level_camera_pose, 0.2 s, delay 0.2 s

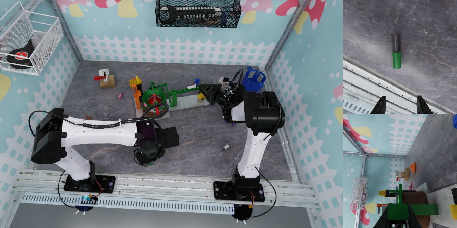R 154 723 639, -77 7 64, 12 99 2, 16. L -73 753 290, -1 100 9, 85 -3 53, 36. Camera 845, 1 83 56, 100 -1 0
R539681410423507564512599502016 L482688323499600509585497553036

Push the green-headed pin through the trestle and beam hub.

R539681410423507564512599502000 L480693323494599509584500553036
